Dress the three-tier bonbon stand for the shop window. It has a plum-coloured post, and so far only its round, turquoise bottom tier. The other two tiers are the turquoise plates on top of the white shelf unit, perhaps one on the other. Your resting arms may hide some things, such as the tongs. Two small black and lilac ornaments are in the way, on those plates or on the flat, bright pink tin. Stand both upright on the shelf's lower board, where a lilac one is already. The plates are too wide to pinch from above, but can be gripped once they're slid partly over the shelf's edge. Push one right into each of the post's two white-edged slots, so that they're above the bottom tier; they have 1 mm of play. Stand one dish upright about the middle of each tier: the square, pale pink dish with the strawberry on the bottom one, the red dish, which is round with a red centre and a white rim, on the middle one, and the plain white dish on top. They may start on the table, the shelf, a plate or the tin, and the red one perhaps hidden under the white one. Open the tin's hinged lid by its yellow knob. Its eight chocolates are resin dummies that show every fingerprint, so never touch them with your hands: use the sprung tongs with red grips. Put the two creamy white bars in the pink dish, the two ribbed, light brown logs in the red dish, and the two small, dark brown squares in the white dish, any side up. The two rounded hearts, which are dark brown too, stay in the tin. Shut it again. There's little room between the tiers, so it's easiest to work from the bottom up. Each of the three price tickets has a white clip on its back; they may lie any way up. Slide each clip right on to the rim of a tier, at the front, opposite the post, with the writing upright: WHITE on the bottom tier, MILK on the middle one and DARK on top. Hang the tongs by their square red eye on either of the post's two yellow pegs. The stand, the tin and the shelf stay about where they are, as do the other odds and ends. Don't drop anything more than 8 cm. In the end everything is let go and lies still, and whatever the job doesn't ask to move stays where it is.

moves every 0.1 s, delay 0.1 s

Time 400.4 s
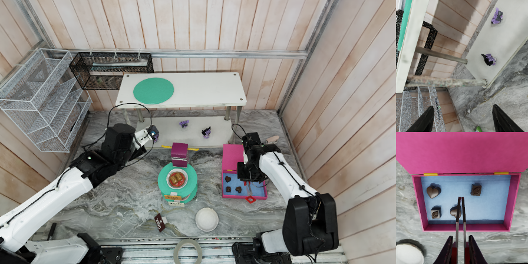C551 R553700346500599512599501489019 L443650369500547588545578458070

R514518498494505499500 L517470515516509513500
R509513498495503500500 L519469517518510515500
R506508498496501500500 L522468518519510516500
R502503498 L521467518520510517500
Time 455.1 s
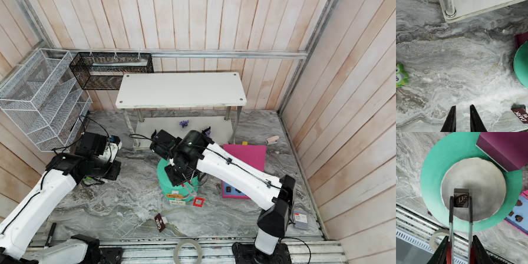C551 R485665331488597520586500551029 L423677346510589543597501476016

R495488505505500503500
R496487504505500503500
R496487504505500503500
R496487504505500503500
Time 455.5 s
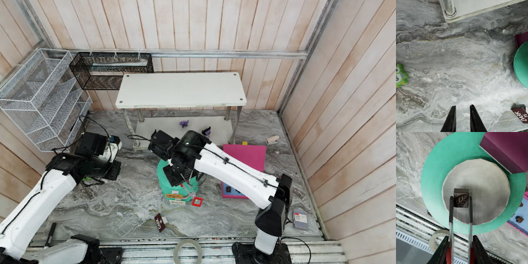C551 R485665331488597521586500552029 L423677346510590543597501476016

R497488503505500503500
R498491503503500502500
R500494502
R500495501
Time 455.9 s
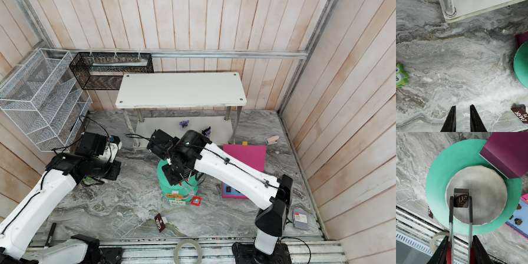C551 R484662332486596524585500552029 L423677346510590543597501476016

R501498500
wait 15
R504503502499501499500
R506505504497501498500
R506505504497501498500
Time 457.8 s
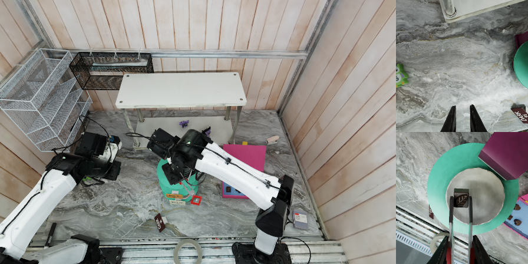C551 R484662332486596524586500552029 L423677346510590543597501476016

R504505503497500498500
R501504500
R497507499
R496510500499500500500
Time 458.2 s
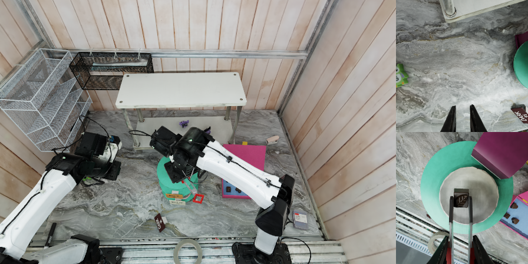C551 R486662333487596523586499551029 L423677346510590543597501476016

R496511501
R497514500
R498515500
R498514499
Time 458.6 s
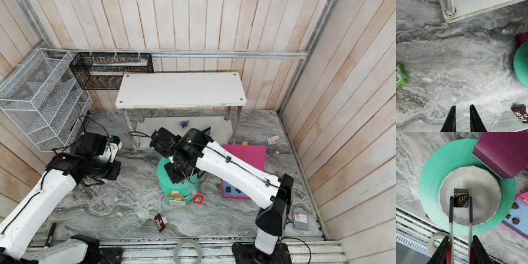C551 R486664333488597523586499551029 L423677346510590543597501476016

R498510500
R497506501
R497505501499500501514
R497505500499500500509
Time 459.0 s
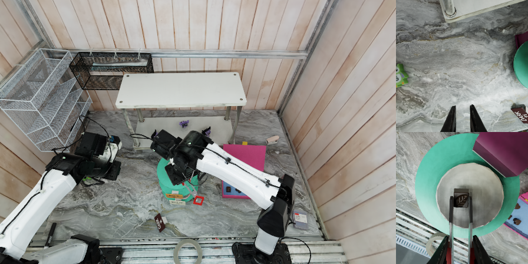C551 R486665333488597523586499551033 L423677346510590543597501476016

R497505500499500500505
R497505500
R498505500
R498505500
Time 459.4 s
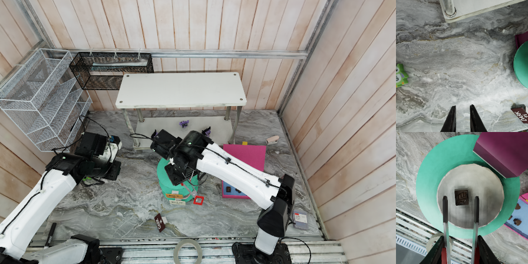C551 R486665333487596523586499551039 L423677346510590543597501476016

R499505500
R499504500
R500504500
R500503500
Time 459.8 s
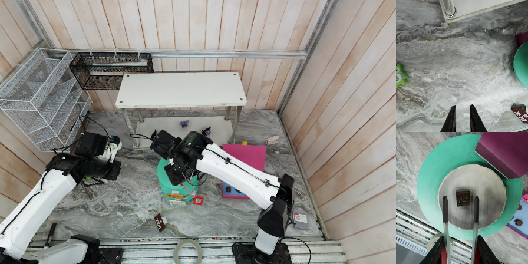C551 R485666333487596523586500551039 L423677346510590543597501476016

R500503500
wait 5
R504493496499500498500
R509484491498500497500
R515474488497503498500
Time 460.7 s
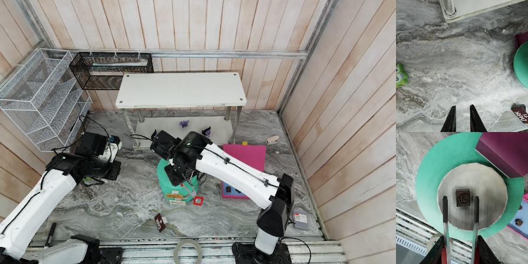C551 R486666333488597521586499551039 L423677346510590543597501476016

R520468487497505500500
R532472487496508502500
R543476487496511503500
R542478489497511504500
